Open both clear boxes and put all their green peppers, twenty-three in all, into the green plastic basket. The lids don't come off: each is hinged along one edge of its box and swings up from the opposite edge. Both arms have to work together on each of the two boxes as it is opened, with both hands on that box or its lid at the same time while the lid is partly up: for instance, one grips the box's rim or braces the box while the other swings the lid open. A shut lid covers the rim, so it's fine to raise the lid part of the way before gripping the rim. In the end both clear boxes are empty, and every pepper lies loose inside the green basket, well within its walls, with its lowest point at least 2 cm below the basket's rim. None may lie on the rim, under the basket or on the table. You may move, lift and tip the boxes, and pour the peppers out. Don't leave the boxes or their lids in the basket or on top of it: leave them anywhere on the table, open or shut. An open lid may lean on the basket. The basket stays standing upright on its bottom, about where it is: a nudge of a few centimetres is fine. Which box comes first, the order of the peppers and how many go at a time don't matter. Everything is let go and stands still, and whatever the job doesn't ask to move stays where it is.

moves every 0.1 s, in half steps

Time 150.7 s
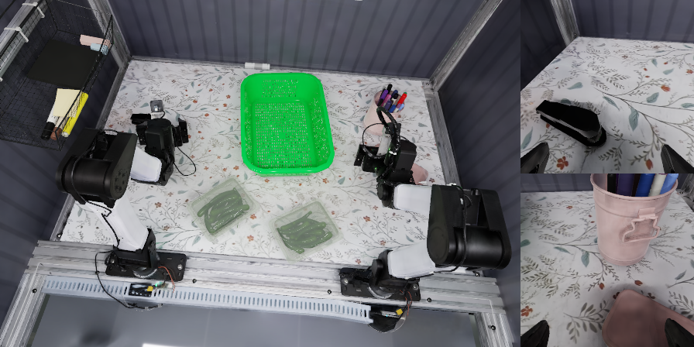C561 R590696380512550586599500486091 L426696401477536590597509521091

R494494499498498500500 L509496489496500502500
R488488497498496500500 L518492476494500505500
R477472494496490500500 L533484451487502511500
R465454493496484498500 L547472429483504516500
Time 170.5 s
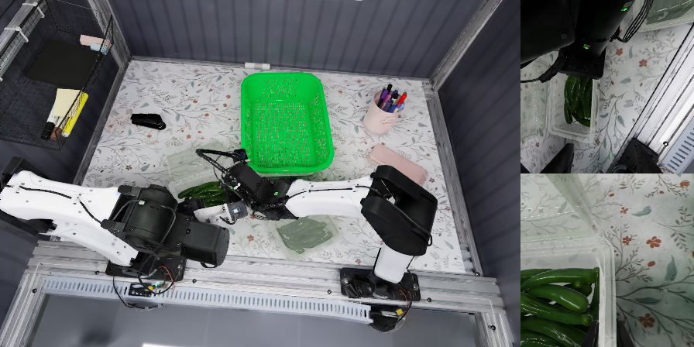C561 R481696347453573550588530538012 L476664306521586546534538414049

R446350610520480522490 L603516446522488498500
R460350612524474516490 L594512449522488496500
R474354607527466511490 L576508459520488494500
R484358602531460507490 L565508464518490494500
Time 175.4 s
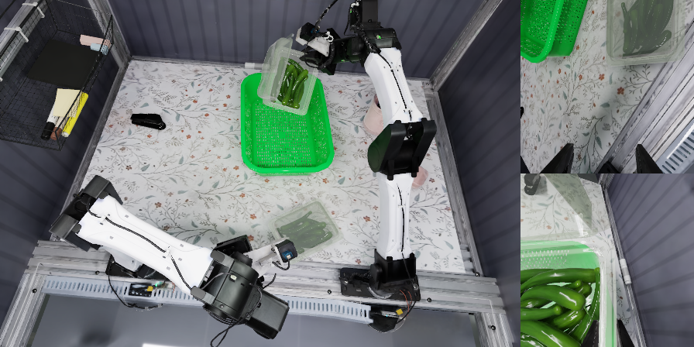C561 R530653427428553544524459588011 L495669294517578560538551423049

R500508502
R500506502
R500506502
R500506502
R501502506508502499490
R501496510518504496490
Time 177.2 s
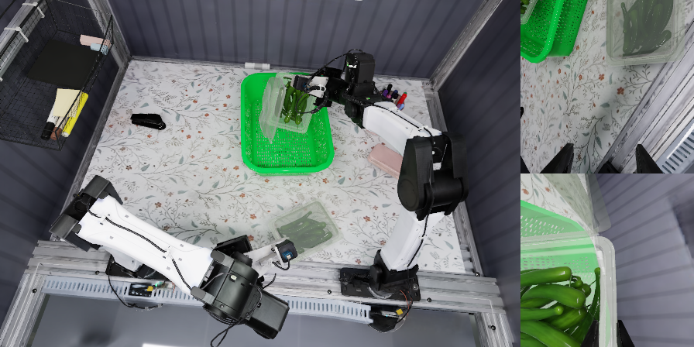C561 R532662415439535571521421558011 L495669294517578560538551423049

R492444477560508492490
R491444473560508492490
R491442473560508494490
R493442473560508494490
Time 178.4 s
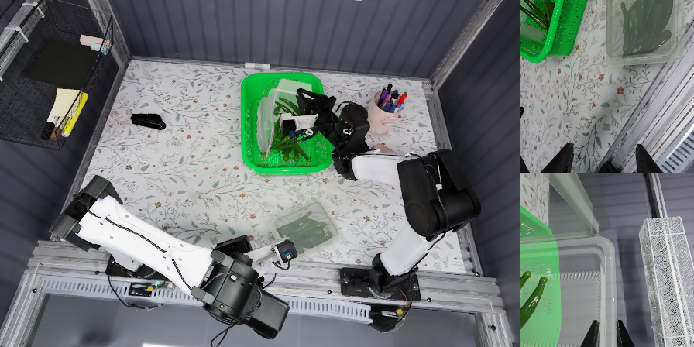C561 R527656397444496583508400501011 L495669294517578560538551423049

R498452478538506498490
R501454486534506499490
R501454492530506497490
R499462494526506498490
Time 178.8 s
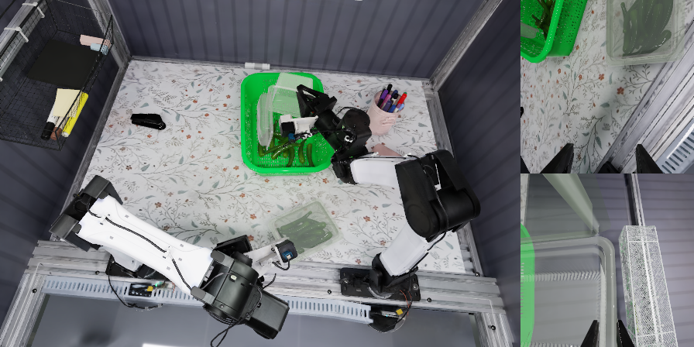C561 R526650395444485581507401486011 L495669294517578560538551423049

R498468496522504498490
R498472498520504498490
R498476502518504498490
R498482502514504501490
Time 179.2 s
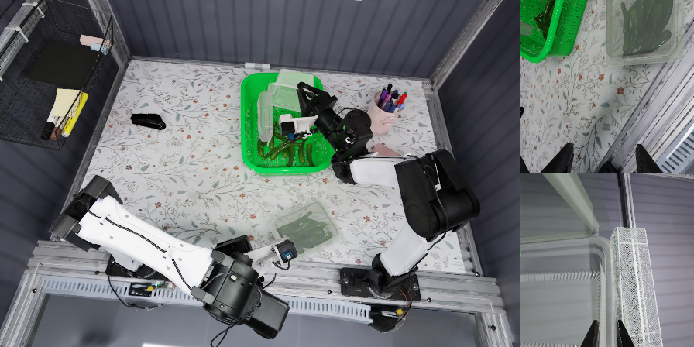C561 R526647394444480581505402479011 L495669294517578560538551423049

R496486504510504501490
R496492504508502501490
R496494504506502501490
R496494504506502501490
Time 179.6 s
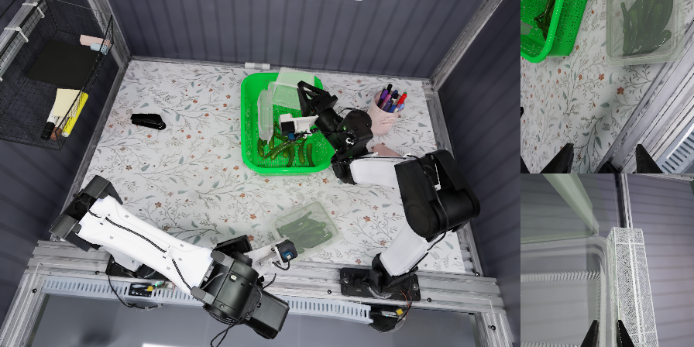C561 R526646394444479580505403477011 L495669294517578560538551423049

R497496506
R497498506
R499504506
R500504504
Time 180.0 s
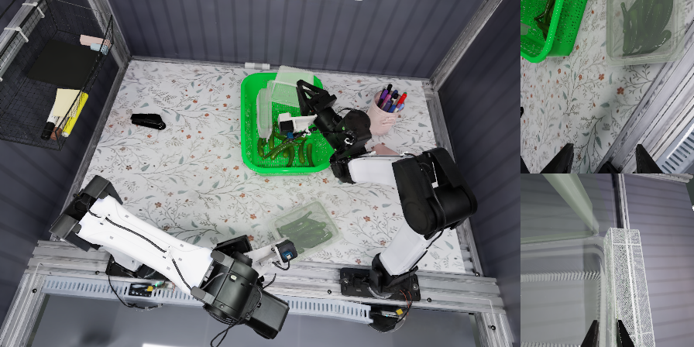C561 R525646395444477580505403475011 L495669294517578560538551423049

hold
hold
hold
hold
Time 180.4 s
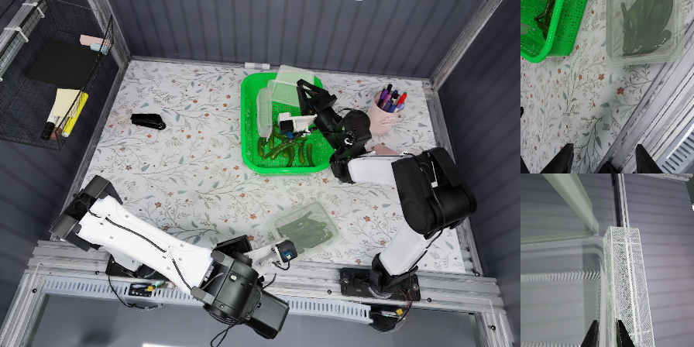C561 R526646395445476580505403475011 L495669294517578560538551423049

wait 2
R502506498487498509490
R504512498475494516490
R511506491463492530490
R516496482455490538490
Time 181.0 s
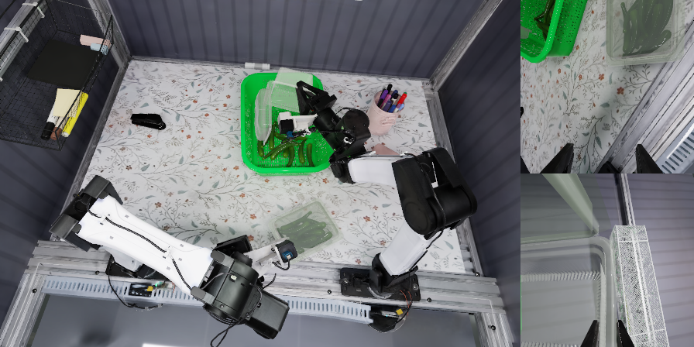C561 R526647395445480581513402485011 L495669294517578560538551423049

R519482468452492545490
R520482460446492549490
R510500455438492548490
R497516450432492545490
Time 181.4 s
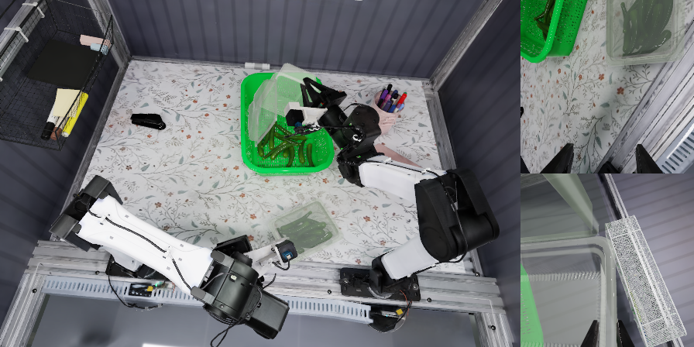C561 R527639390446483583535406504011 L495669294517578560538551423049

R481532444430490541490
R474540438427490539490
R468548435425490535490
R463552433423490531490
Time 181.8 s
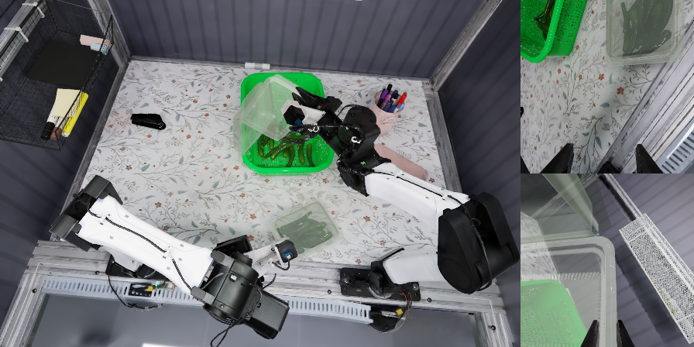C561 R521640380442496582550420532011 L495669294517578560538551423049

R459552430424490529490
R457546428426492527490
R455544424428492525490
R452544422428492523490
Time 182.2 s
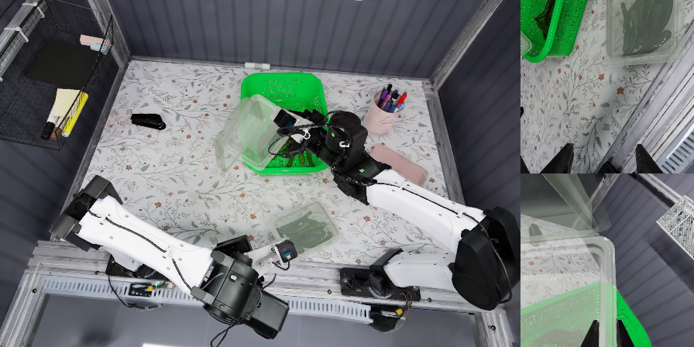C561 R512645369436515575555441559011 L495669294517578560538551423049

R450560418427492519490
R448572417427494517490
R448586415425494513490
R448594417425496509490
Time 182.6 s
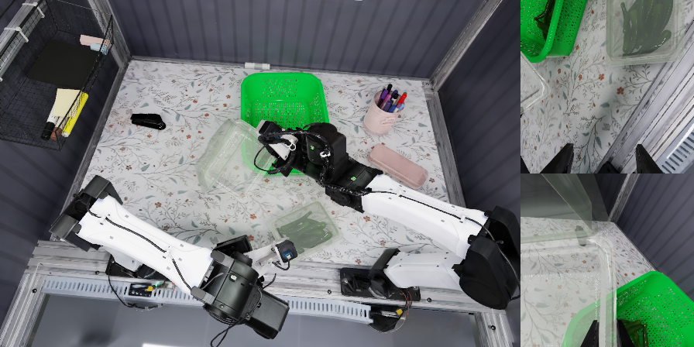C561 R502653357430531564554464576011 L495669294517578560538551423049

R445604425426498507490
R443614429428500505490
R448620439432504502490
R451618448434506502490
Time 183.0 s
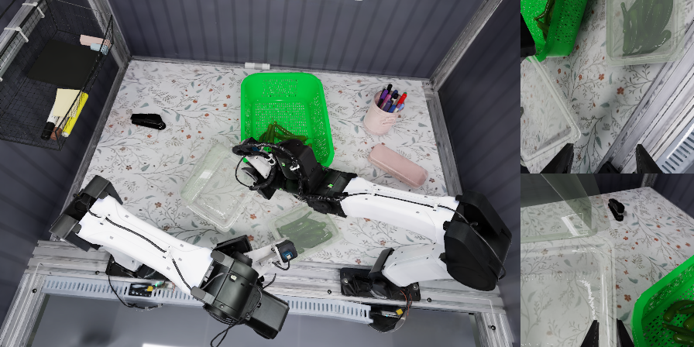C561 R491672345429552548553494585011 L495669294517578560538551423049

R460614460442508500490
R467608467448510499490
R467584473458508502490
R466562481466508505490
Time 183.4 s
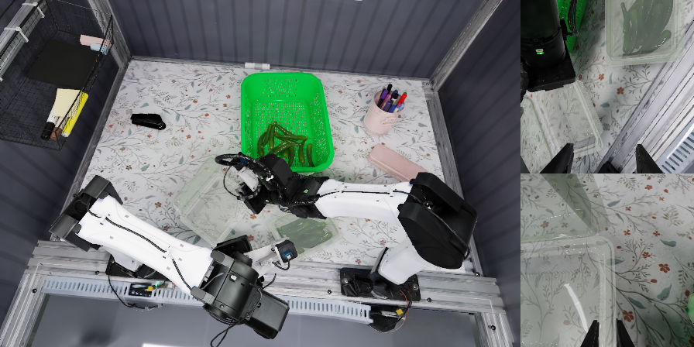C561 R487692341435566537557511581011 L495669294517578560538551423049

R473542491481502508490
R482534496493498509490
R493530495496496504490
R503536488496496500490
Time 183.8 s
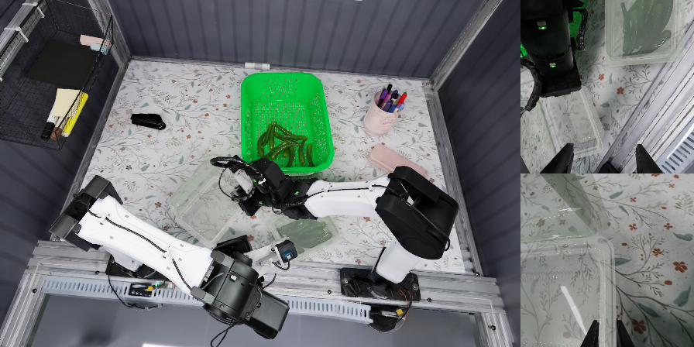C561 R484697341434566536558515580011 L495669294517578560538551423049

R510540483492496497490
R514540481491498495490
R512530483492498497526
R510522483494496499526
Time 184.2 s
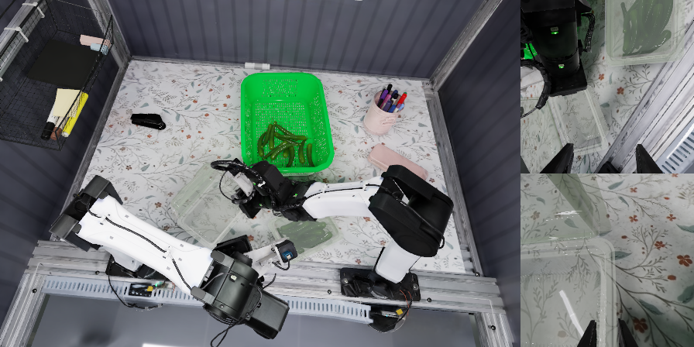C561 R484700341435567535558515580026 L495669294517578560538551423049

R511518485494496499520
R511520485494496497500
R512520483492498497500
R512522483492498497500
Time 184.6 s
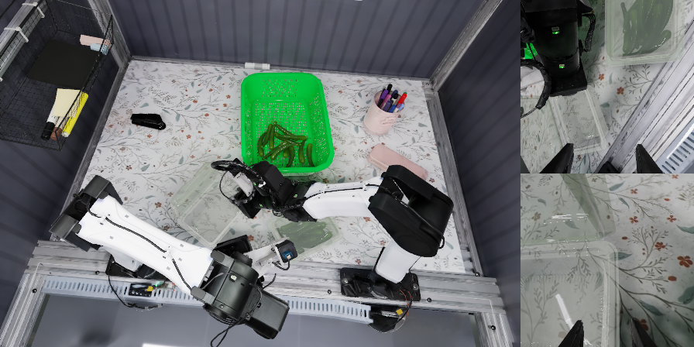C561 R484701341435567535558515580036 L495669294517578560538551423049

R511518485494498497500
R505510491
R503506494
R504506496
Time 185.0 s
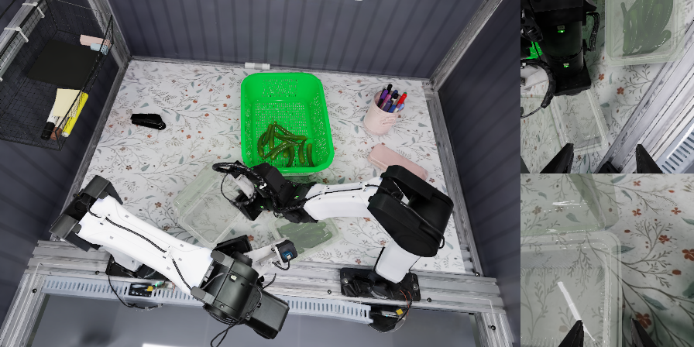C561 R485702340434568533558516580036 L495669294517578560538551423049

R504506496
R504504498
R504504500
R504504500
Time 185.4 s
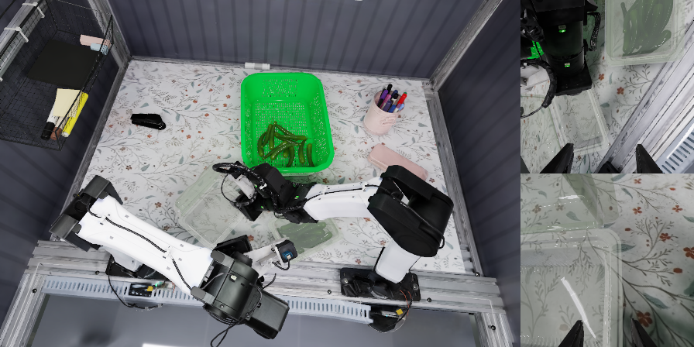C561 R485702339434568533558517580036 L495669294517578560538551423049

R502504500
R502502500
hold
hold
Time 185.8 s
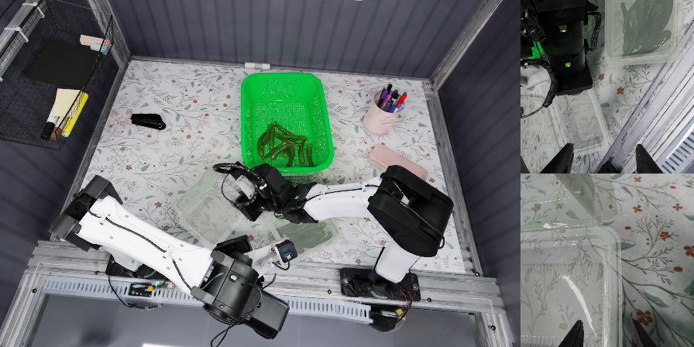C561 R485702339435568533558517580036 L495669294517578560538551423049

hold
hold
hold
hold
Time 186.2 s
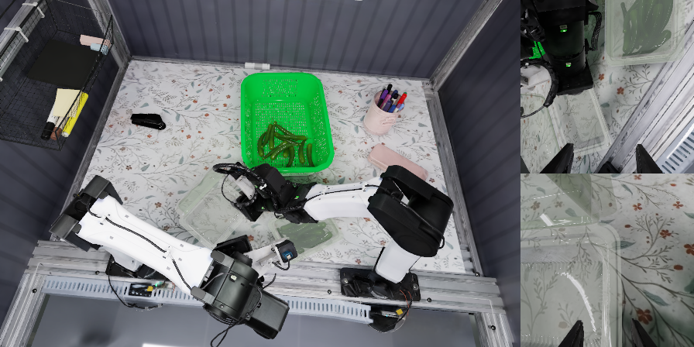C561 R486703339435569533558517580036 L495669294517578560538551423049

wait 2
R500486504 L504502500
R503474506 L508504499
R505446510 L518508498
R504414516 L526510498
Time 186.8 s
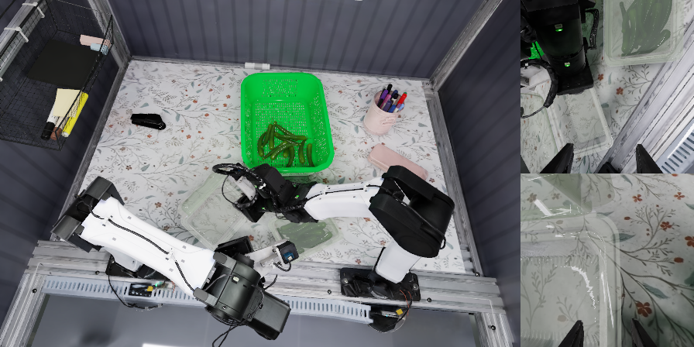C561 R487702338437572531558516580036 L496670294516578560537552423049

R523396492499496506506 L534512497500498498516
R549394465493494507506 L540510494498498496516
R591414447484492502500 L544508496497498494509
R623436438478492496500 L546506498497498494500
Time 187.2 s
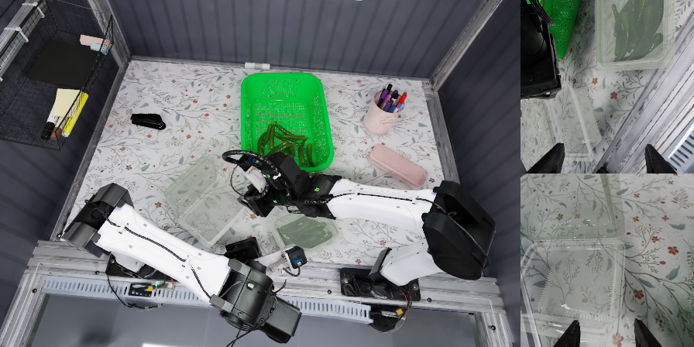C561 R494685335434569529556521580041 L500673293515578561536553423065

R648464448471494489500 L546508498
R656478455469494487500 L546508500
R651490461469496487500 L546508500497500494500
R645498458471496487500 L546508500497500494500
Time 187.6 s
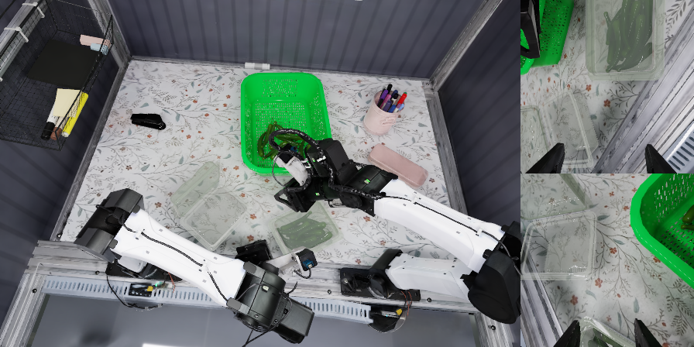C561 R518679333438574524561527574041 L505676292515578560536553423065

R630502455473496489500 L548508497497500494500
R618502455475496492500 L548508497497500494500
R606498456477498494500 L546508500499500494500
R597492459482498498500 L546506500499498494500
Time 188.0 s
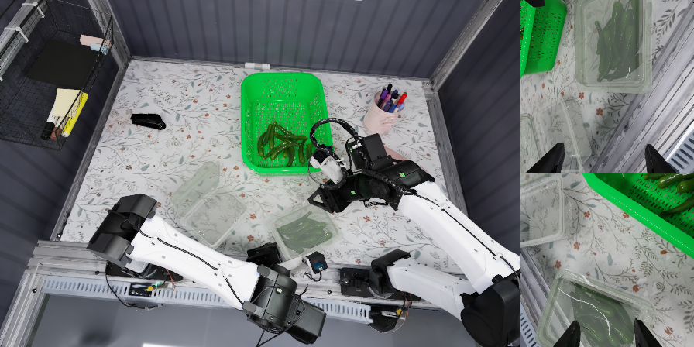C561 R536680331443580519567532567041 L510679292515578560536552423065

R589486459486498499500 L538512502499498494500
R583478464488500501500 L533520505499498494500
R575476465492500501500 L525526508499498494500
R571478465492500501500 L519532510
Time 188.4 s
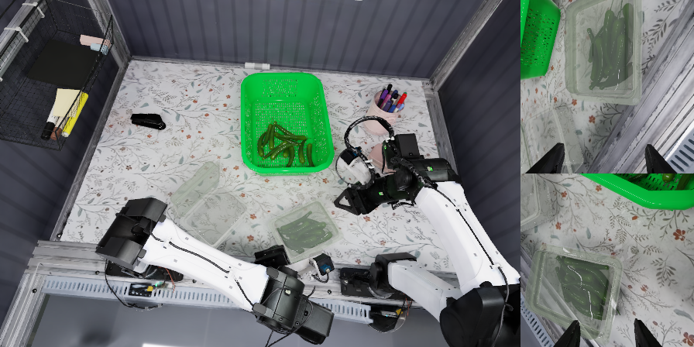C561 R554680329448584517574535557041 L514682291516579560537551422065

R557486464494500503500 L515536511
R547492467494498503500 L513536511
R517518470496494504500 L515530509
R494540476499492506500 L513524509
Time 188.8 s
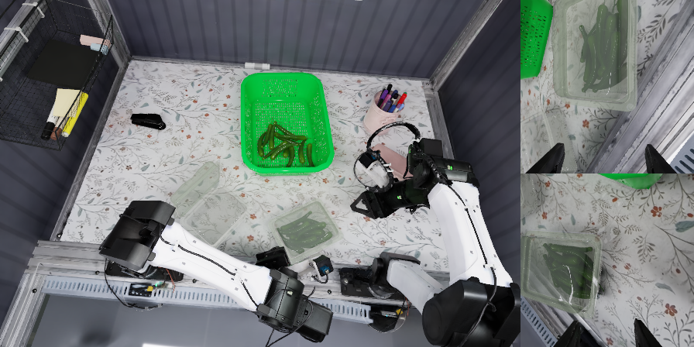C561 R563680326450585517578535553041 L515687292516579560537551422065

R482546480501492506500 L511518509
R481534490505494506500 L509514509
R486508503509496505500 L507508509
R491498507509498505500 L505506510
